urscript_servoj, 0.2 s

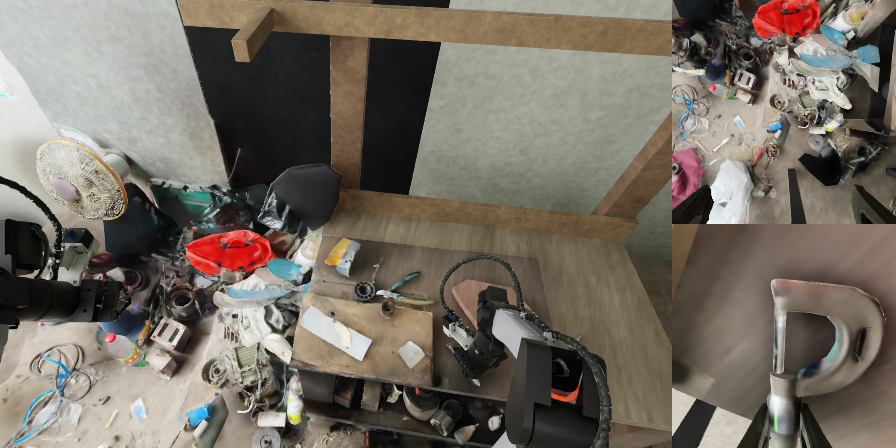R joints -15 99 54 -47 1 -42, 257 -382 8, -4 0 -100, 44 -90 -2, 22. L joints 13 77 98 -83 6 12, 277 354 310, 48 0 -88, -1 -100 0, 93. Camera -41 -60 874, 66 -1 -75, -1 -100 0
servoj([-0.2697, 1.7355, 0.9383, -0.8180, 0.0125, -0.7247]) # right
rq_move(196) # right
servoj([0.2228, 1.3364, 1.7043, -1.4500, 0.1105, 0.2054]) # left
rq_move(0) # left

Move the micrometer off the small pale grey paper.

servoj([-0.2644, 1.7379, 0.9228, -0.7633, 0.0062, -0.7294]) # right
rq_move(255) # right
